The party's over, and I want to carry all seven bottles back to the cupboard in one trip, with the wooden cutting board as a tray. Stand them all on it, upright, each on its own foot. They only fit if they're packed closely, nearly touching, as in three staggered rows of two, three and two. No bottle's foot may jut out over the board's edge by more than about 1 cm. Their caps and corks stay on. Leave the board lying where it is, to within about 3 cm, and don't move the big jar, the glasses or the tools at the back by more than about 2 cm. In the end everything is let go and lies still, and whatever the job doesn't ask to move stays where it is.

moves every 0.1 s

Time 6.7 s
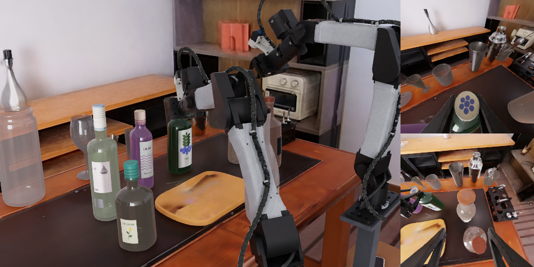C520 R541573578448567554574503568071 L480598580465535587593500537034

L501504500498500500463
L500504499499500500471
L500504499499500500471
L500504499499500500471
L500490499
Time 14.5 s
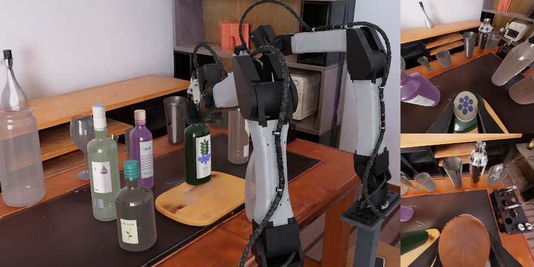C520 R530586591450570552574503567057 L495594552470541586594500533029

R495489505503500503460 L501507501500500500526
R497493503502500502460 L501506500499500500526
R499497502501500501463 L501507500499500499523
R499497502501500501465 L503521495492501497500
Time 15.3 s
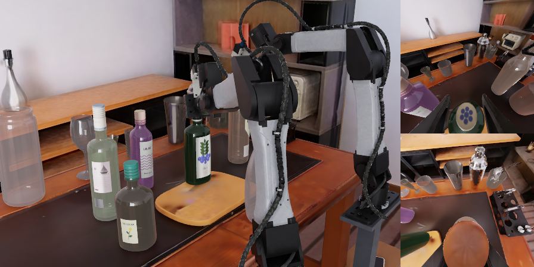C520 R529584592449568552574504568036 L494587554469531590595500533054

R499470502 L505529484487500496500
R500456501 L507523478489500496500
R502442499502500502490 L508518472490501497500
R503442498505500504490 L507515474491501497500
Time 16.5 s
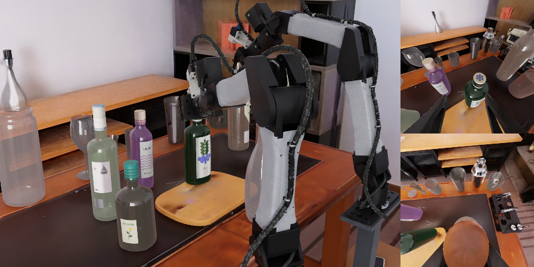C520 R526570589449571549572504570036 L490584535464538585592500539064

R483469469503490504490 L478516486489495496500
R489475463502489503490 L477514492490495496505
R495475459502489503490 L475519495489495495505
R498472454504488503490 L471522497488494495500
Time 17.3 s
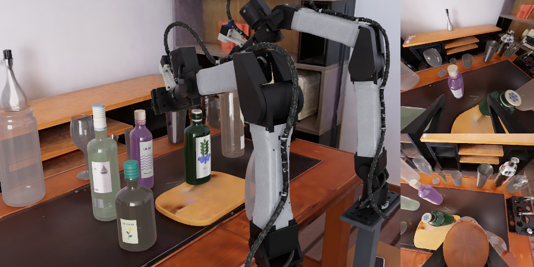C520 R519567564441573534554505584036 L472580537455540579587501549070

R499487461503489505490 L479526499489495494500
R498487470504490506490 L482527497489495494500
R499486475505492506490 L485527496490495494500
R499482480505493508490 L487527496490496494500
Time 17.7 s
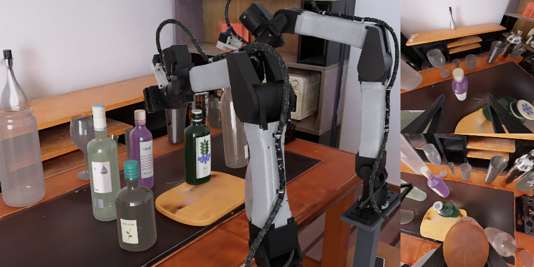C520 R519571554441576527548506588036 L467581538452542577585501552070

R497479484506494509490 L489527496490496494500
R496477487506494509490 L489526496491496494500
R496478488506495509490 L490527496491497495500
R496479488506495509490 L490527496491497494500
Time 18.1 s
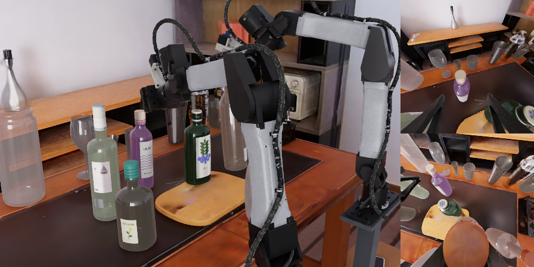C520 R518572551439575525545506589036 L464581539451543576585501553070

R497481488505495508490 L490527496491497494500
R498481488505495508490 L490526497491497494500
R498479491505496508490 L493526495491497494500
R499478493505497509490 L495527494491497494500
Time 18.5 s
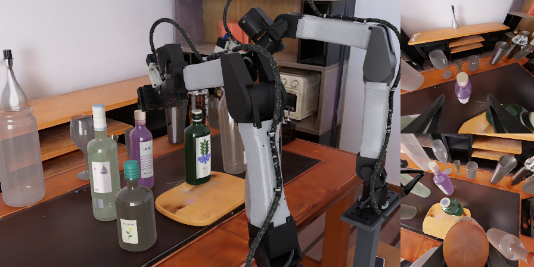C520 R518573549439575524543506590036 L462581540451543576584501554070

R500476495505497509490 L497527493491497494500
R500476495505497509490 L497526493492498494500
R500476495505497508490 L497526493492498494500
R500476495505497508490 L497526493492498494500
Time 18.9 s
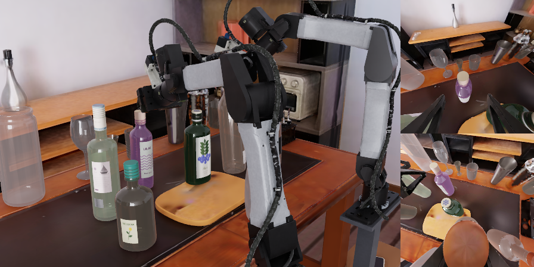C520 R518572548437574525542505591036 L462582540450545574584501555070

R500478496504498507490 L498524494493498495500
R499484498503498506490 L500518495494499496500
R497493499501499503490 L501509496497499498500
R497501501 L501504498
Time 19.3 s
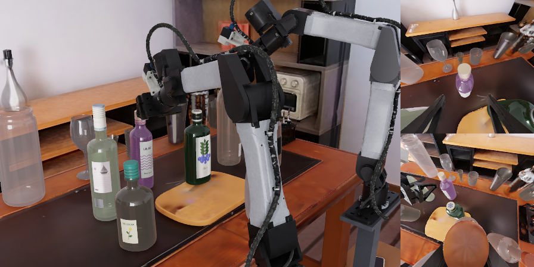C520 R518566547432569526540505592036 L461588539451551571583501556070

R498505501
R499505501
R499505501
R499504501
R499504501
R499504501
R499504501
R499504501
R499503501
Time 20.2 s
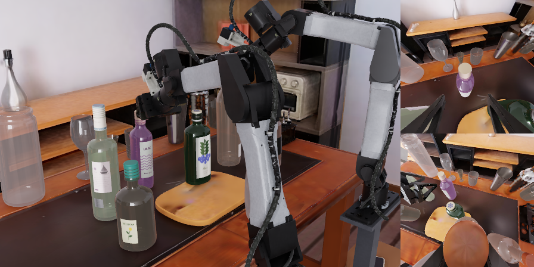C520 R518567547432569526540505592036 L461588538451551571583501556070

R500502501
hold
hold
hold
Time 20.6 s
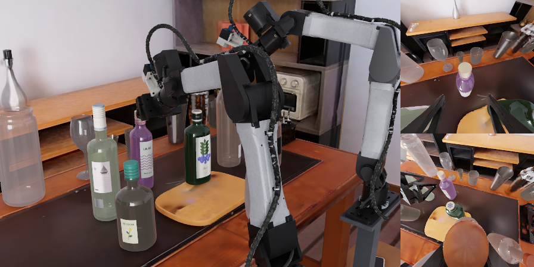C520 R518567547433569525540505592036 L461588538451551571583501556070

L499498500
hold
R500504499 L496501505
R498508498 L493504510
R497515496 L488509518
R495518494 L483512525
R494515494 L481512527
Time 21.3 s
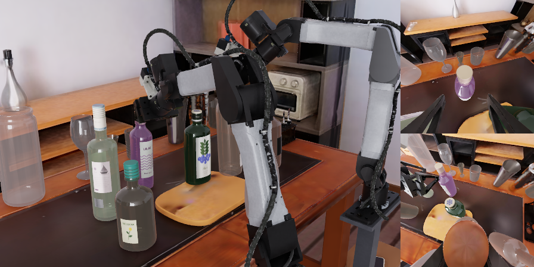C520 R517576546435573523539506592036 L458593543451552570583501556070

R495509495502501503490 L482510526
R496499498503502505490 L484506522
R497492500503502505490 L485504520
R499492500502502504490 L487502516501500501494
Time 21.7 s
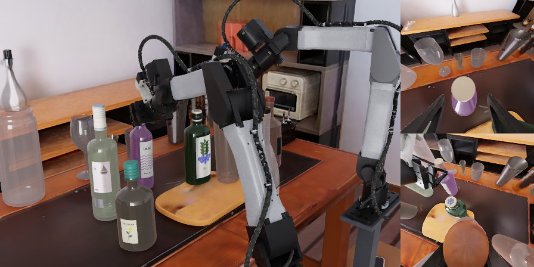C520 R515579544434572523538506592036 L454596550451552570583501556069

R502492500502502503490 L489501513501500501494
R502492500501502503490 L491501509501500501488
R503492500501502503490 L493501507500500500491
R503492500501502502490 L494500505500500500495
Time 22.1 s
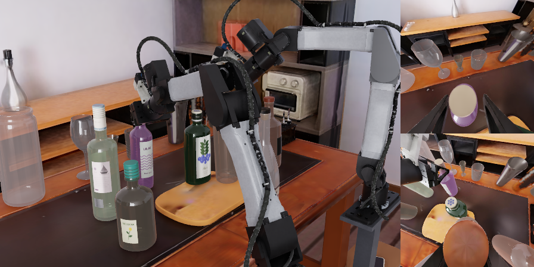C520 R515579544434572523538506592036 L453597552451551571583501556057

R503492500502502502490 L495499504
R503496500502501502490 L496501502
R503500500 L496502502
R502503500 L496502502
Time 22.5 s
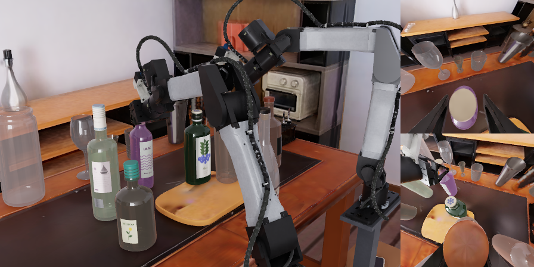C520 R515579544433571524539505592036 L452596553451550571583501556057

R500504501 L497503501
R499504501500501501519 L498503499499500500460
R499504501500501500519 L499502499499500500460
R499504501500500499517 L500501500500501500462
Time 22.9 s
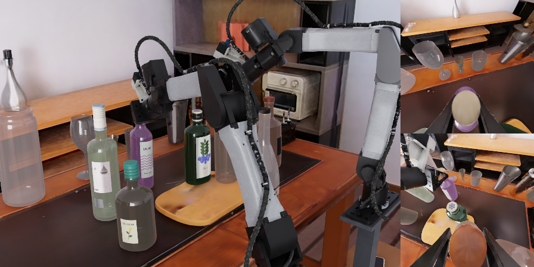C520 R514575545428564527539505592053 L451597553450551571582501557032

R504515499497500494500 L501501500500501500469
R506527498495500490500 L500501500500501500469
R507531497494500488500 L500501500500501500469
R511529496494500488500 L501487500
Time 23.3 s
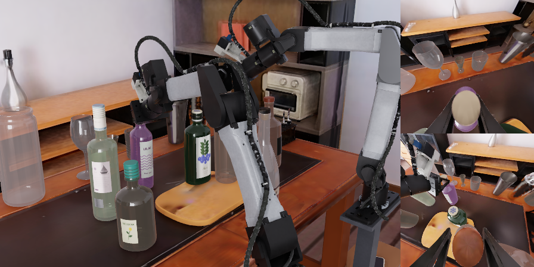C520 R513573545427562528539505592053 L451597553451551571582501557032

R514526494495500489500 L501473500
R518520492496500491500 L501459500
R522515491496501492500 L501445500
R523514491497501492500 L500442501505500503490
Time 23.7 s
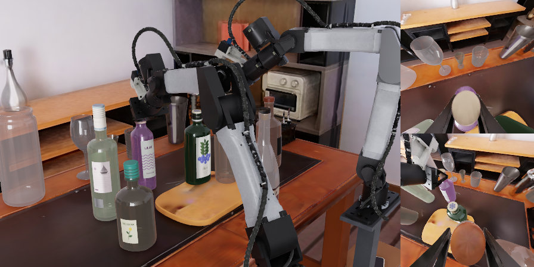C520 R515575544428565527539505592053 L452596552454559566582502557032

R529510488497502493500 L500443503508500505490
R535510487497502493500 L499447505511500507490
R543514490497505493500 L498452506512500507490
R547516495497507493500 L497454507512500508490
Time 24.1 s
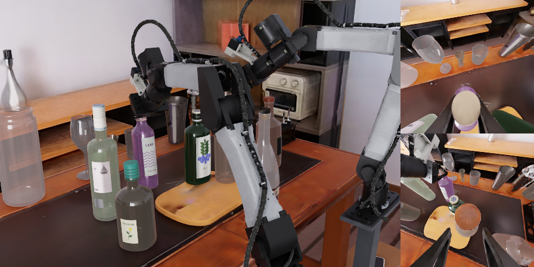C520 R523573541428564528540505591053 L452595551455562564583502556032

R550521502497510493507 L502446502513502508490
R550524508496512493507 L506440497513503508490
R546526511496512493507 L515436486513506508490
R541526512496512494500 L523432475513508507490
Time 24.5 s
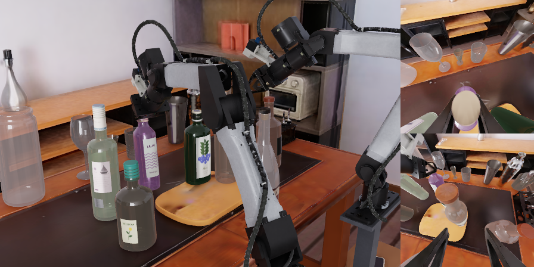C520 R535575544432564536550505586062 L455595548457564564584502554032

R528523507496508494500 L519431479514506508490
R518519502496505494500 L511430490516504509490
R517517502497504495500 L511434492516505509490
R523519507497506495505 L519444484514507508490
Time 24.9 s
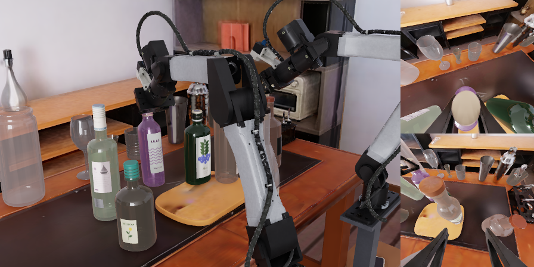C520 R539577547434564539555505583064 L459589543460562567586501551032

R529521510497508495505 L527446474512509507490
R530520512497509495500 L532442469513510507490
R522517507498507496500 L524439479515508508490
R521517507498507496500 L527442481515510508490
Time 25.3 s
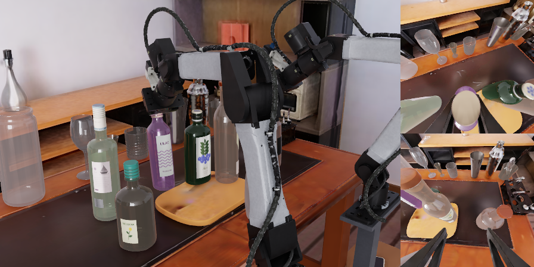C520 R546580551438565545562504579067 L467586533465563570589500545032

R523518509498507496500 L531450482514511507490
R527519513498509497500 L537458477512513506490
R522518510498507497500 L530459484512510506490
R520517508498506497500 L534460489512512506490
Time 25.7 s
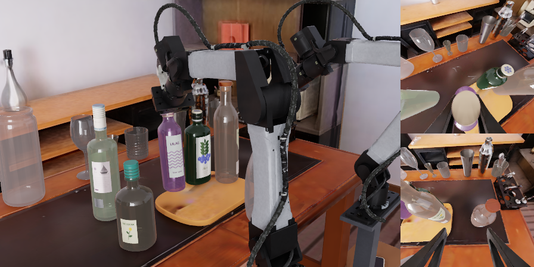C520 R551582555442565550568504573067 L476583526472562573593499537032

R520517509498506497500 L539464492513514506490
R523519511497508497500 L546469491512516505490
R522519510497507497500 L549473499512517505490
R517517507497505497500 L546472508513517505490
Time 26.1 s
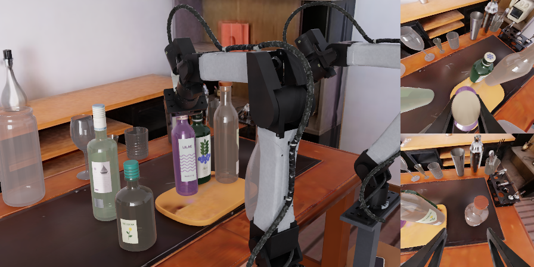C520 R556584560447565554574504567067 L487585522480563575596498527032

R514516504498504497500 L539474513513515505490
R511514502498503497500 L530474513513512504490
R510514501497502497500 L523471512514510505490
R510514502497503497500 L518469512514508505490
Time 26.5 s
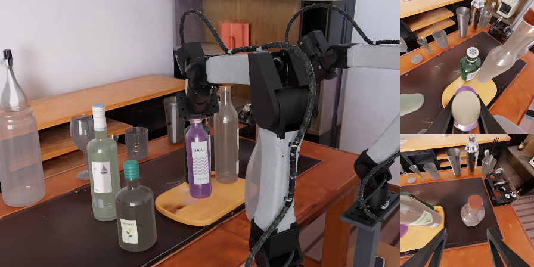C520 R558585562448564556576504565067 L496588524488564576598497518032

R510515502497503497500 L515469513515507505490
R509516501497502496500 L515469514514507505490
R509516501497502496500 L514470514514507504490
R509516501496502496500 L514472514513507504490
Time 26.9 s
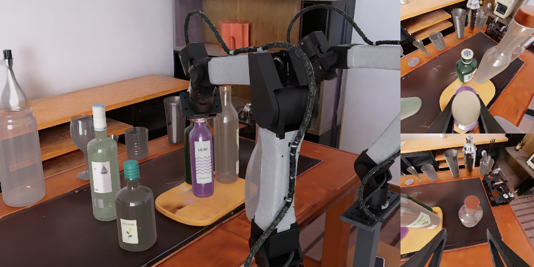C520 R559585563449563558577504564067 L498587526490563577599497514032

R509516501496502496500 L513473515513506504490
R508517501496502496500 L512475514513506504490
R507517499496501496500 L509475513512505503490
R506518498496501496500 L507476511512504503490
